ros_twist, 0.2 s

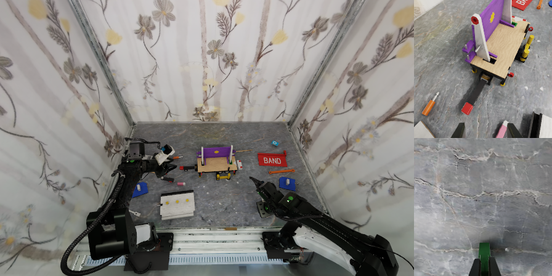R 133 -221 47, 26 6 -96, 22 -97 0, 9. L 304 218 176, 42 -71 -57, -86 -51 0, 38. Camera -127 63 893, 64 -2 -77, -1 -100 1

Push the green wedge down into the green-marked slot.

right_twist: {linear: {x: 0.001, y: 0.001, z: 0.030}, angular: {x: 0.00, y: 0.00, z: 0.00}}
right_gripper: {position: 0.000}
left_twist: {linear: {x: 0.000, y: 0.000, z: 0.000}, angular: {x: 0.00, y: 0.00, z: 0.00}}
left_gripper: {position: 0.038}
